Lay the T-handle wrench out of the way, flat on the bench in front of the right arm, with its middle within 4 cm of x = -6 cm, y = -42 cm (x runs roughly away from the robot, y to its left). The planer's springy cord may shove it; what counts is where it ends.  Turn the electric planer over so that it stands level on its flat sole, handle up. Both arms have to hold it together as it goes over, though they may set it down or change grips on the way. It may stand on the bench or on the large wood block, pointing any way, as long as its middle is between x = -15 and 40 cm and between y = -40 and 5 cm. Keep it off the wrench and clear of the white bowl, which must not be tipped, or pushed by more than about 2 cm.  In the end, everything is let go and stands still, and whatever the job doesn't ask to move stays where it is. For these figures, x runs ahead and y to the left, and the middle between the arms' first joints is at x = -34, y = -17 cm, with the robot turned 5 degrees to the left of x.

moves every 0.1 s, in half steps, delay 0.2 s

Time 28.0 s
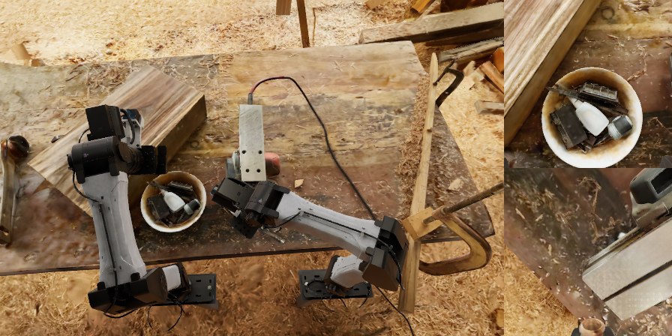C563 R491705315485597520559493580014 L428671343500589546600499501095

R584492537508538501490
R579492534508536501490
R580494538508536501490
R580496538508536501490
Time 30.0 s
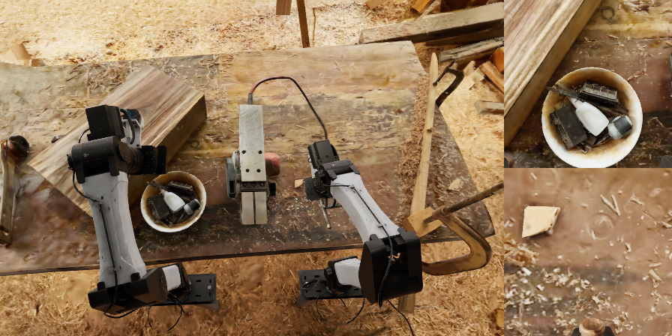C563 R546724342506597523599491511014 L428671343500589546600499501095

R537526537512510498490
R529526533512506498490
R522520534512502498490
R521522529510502500490
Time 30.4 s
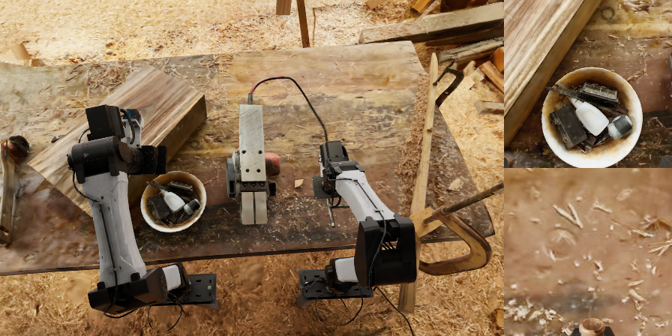C563 R554731345508597523600491503014 L428671343500589546600499501095

R516510523510502500490
R511508520510500500490
R507506518510500500490
R509510514509500498490
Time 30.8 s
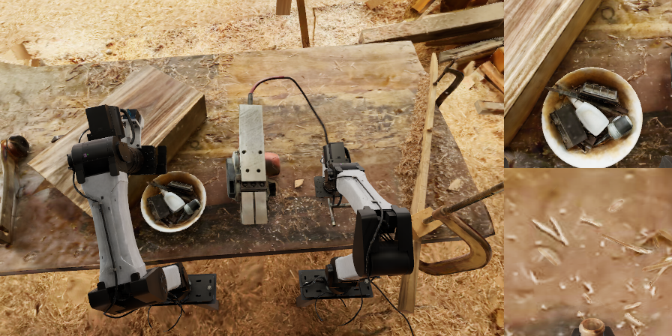C563 R556736348508597523600491502014 L428671343500589546600499501095

R507506512506500498490
R507504512506500498490
R506502513509500498490
R506504511509502498490
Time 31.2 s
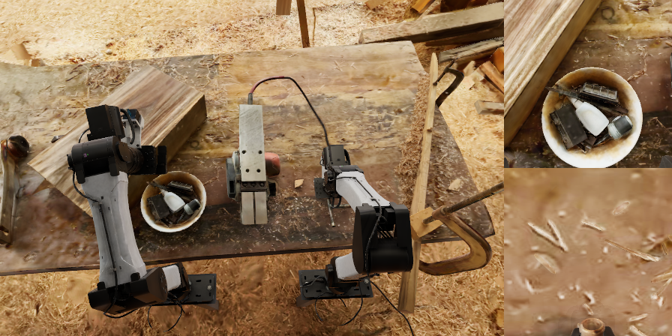C563 R556739348508597524600492503014 L428671343500589546600499501095

R506504508506502498490
R506500511506502498490
R507496512506502498490
R506496511
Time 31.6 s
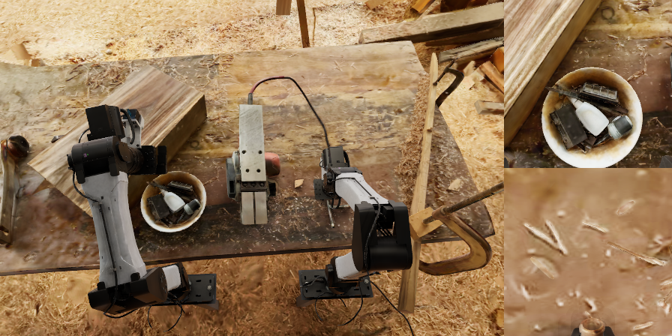C563 R556741348508597525600492503014 L428671343500589546600499501095

R506496508
R505496506
R507496505
R507496505
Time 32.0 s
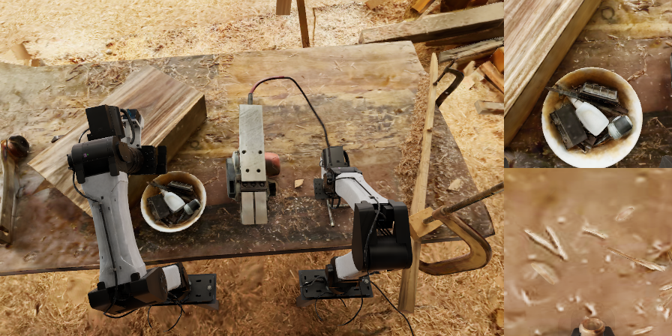C563 R556741349508596526600491503014 L428671343500589546600499501095

R507496505
R507496505
R507496505
R507496505
R505496503
R504496502
R504496502
R504496502
